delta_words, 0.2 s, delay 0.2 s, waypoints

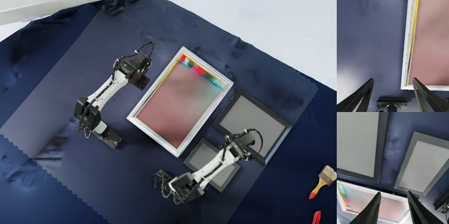R 282 1327 39, 8 99 8, -39 10 -92, 53. L -153 1322 375, 8 99 11, 81 0 -59, 80. Camera 1474, 0 99 16, 100 0 0

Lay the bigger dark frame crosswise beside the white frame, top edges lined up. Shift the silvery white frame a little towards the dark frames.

R left 27 up 20 near 1 tipaway 3 ccw 5 tipright 1 open 1 L left 25 up 15 near 4 tipaway 1 tipright 1 open 1
